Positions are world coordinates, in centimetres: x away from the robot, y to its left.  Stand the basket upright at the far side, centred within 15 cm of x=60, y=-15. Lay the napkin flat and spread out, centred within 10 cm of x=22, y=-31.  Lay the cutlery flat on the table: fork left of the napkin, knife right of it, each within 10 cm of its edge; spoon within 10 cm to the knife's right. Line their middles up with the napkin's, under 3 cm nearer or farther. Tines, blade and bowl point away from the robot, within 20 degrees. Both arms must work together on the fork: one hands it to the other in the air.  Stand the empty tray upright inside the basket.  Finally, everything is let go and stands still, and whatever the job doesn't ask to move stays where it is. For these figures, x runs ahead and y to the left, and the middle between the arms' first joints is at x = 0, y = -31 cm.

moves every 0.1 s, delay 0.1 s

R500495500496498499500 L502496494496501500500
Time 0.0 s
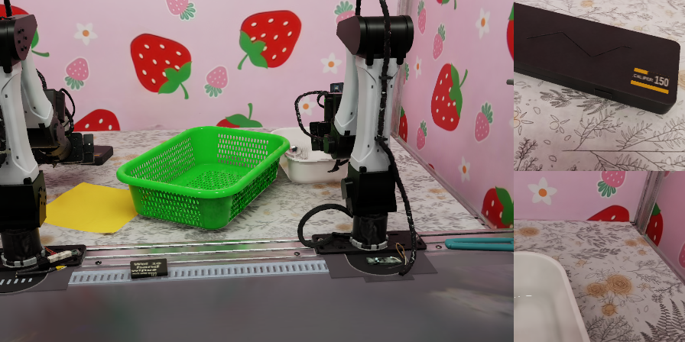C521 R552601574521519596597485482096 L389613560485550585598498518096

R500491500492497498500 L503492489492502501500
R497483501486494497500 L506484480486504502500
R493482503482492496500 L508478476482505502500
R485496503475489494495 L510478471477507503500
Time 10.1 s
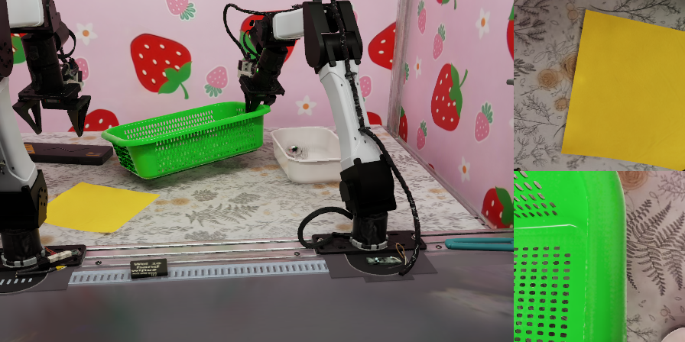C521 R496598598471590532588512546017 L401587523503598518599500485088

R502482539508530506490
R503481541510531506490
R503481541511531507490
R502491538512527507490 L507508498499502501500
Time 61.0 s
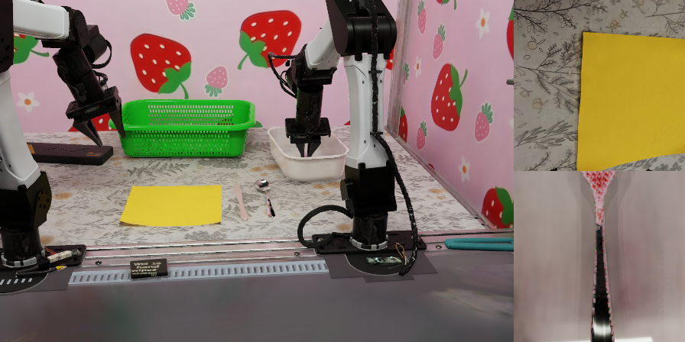C521 R530616572500595530600499505012 L426592527531594516594467511049

R497447492506487496490
R495449490506487496490
R485458484507486495490
R474467478507485494490
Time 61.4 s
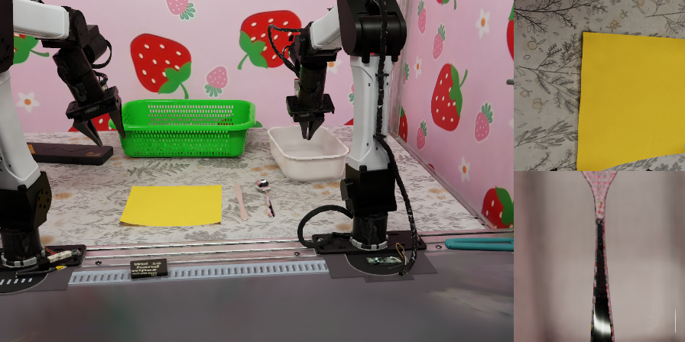C521 R530602571498593536599496515012 L426592527531594516594467511049

R469476475507485494490
R469486474507487494490 L506497505499498499500
R471494473506490493490 L512495510498495499500
R469497474507491493490 L517493515497493498500
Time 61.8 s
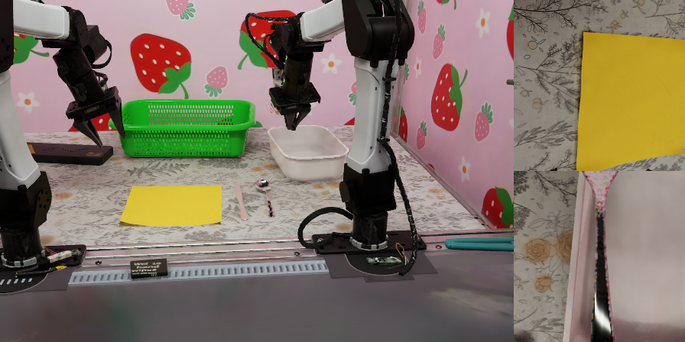C521 R519596564496591541594490532012 L426592528531594515593467513049

R467496476509492494490 L525490521496491497500
R468494477510493495490 L529488525495488497500
R468492480511494496490 L532487528494486497500
R467491482512495497490 L532487527493485497500
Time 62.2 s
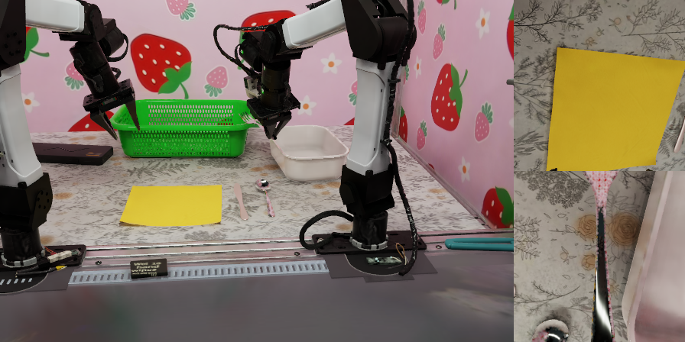C521 R507598554497590542587482545012 L434589535533593514591465521049

R467492482512496497490 L532488526492484497500
R467493482511496497490 L531488526492483497500
R479494490509499499490 L521492516493487498500
R481496492509500498490 L520493514493488498500
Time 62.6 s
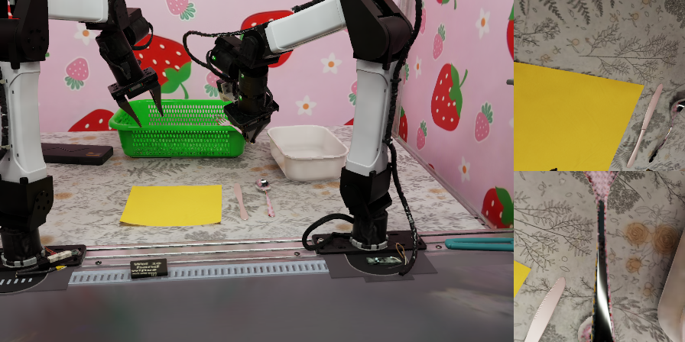C521 R495597546495587548581475554012 L444585546535593514586463535049

R480497493509500498490 L519493512493489499500
R477497490509499498490 L523492515494489498500
R476495491508498499490 L521494513494491499500
R482491497508500500490 L515497507494492499500
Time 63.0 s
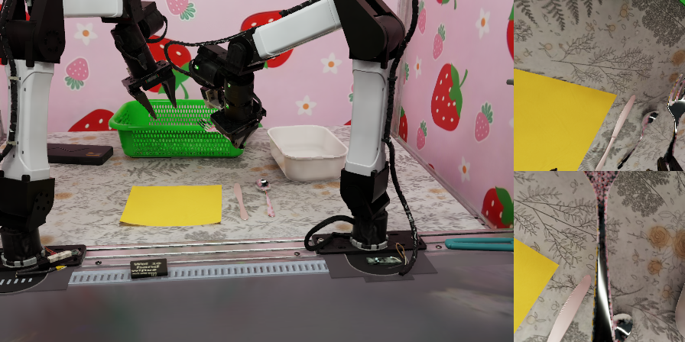C521 R490599541496586551576470557012 L451583552535593513581463546049

R485490500508501501490 L512497506495493500500
R488491499507501501490 L510498503495495500500
R489492499507501501490 L510498503496496500500
R489492499506501501490 L509499502496496500500
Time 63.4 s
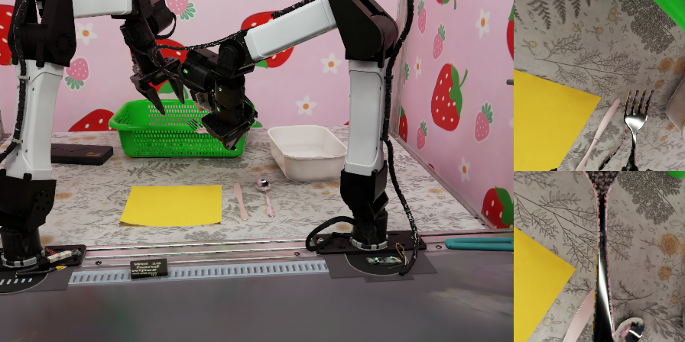C521 R486599539496585553574467559012 L454581555535593513577463552049

R489492500506501501490 L509499502496497500500
R489492500506501501490 L509499502497497500500
R490492499506501501490 L509499502497497500500
R492492500506502501490 L507500500497498500500
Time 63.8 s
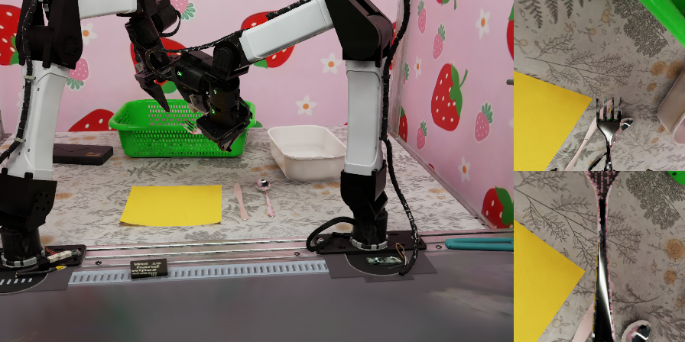C521 R483599537495584555572465560012 L456581557535593512575464556049

R494492502505503501490 L505500499
R496492503505503501490 L503501497
R498492503504503501490 L503501497
R499492502504503501490 L503501497
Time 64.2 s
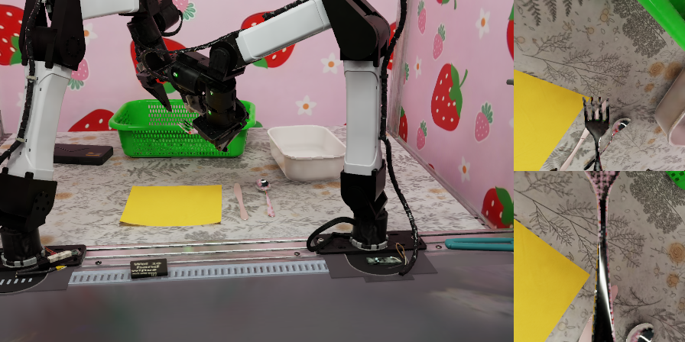C521 R482599537495583555572465559012 L457580558535593512574465557049

R499492502504502501490 L503501498
R499493502504502501490 L503501498
R499493502504502501490 L504501498
R499493502504502501490 L503501498
R499493502504502501490 L503501498
R499493502504502501490 L503501498
R499494501504502501490 L503501498
R499494501503502501490 L504501498
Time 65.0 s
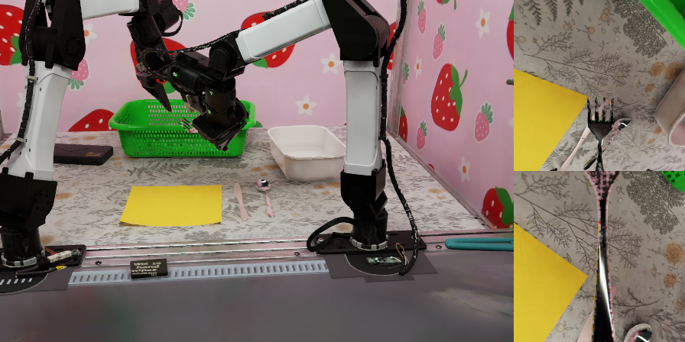C521 R482598538496582557573463558012 L457580558535593512574465558049

R499495501 L503501498
R499496502 L503501499
R500497501 L502500499
R500497500 L502501499
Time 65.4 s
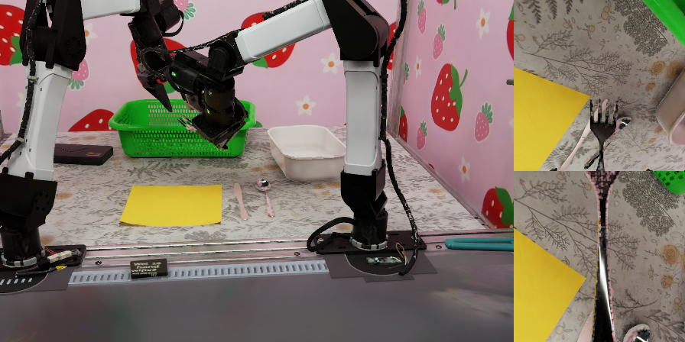C521 R481598538496581558573463557012 L457581557535593511574465558049

R500497500
R500497500
R500498500
R500498500
R500498500
R500498500
R500498500
R500498500
R500498500
R500498500
hold
L504508502500501500500
L509517504501502500500
L513525506501503500500
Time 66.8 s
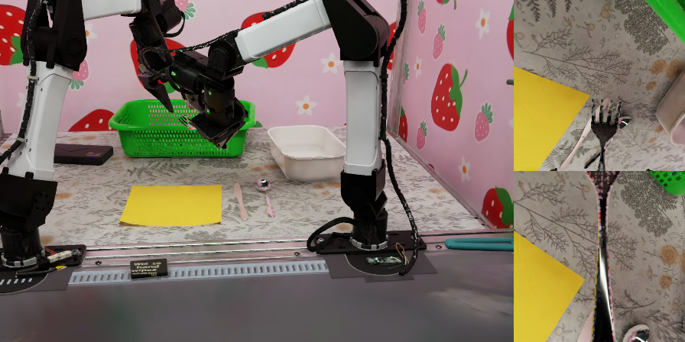C521 R481597538496581559574463556012 L458581557535593511574465557049

L513529506500503501500
L509523506
L507520506
L505517504
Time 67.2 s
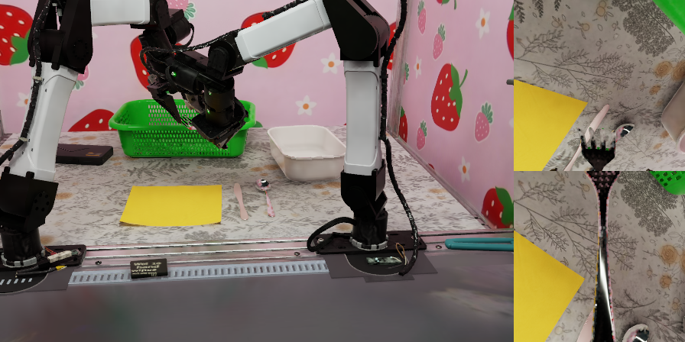C521 R481597538496581559574463556012 L462588559535593509576466555049

L503515503
L503516503
L502515503
L502515502
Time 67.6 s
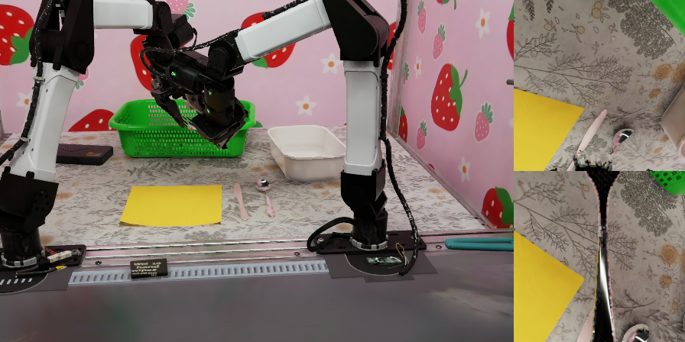C521 R481597538496581559574463556012 L464591559536593510576465555049

L502516501
L502515502
L502516502
L500513502
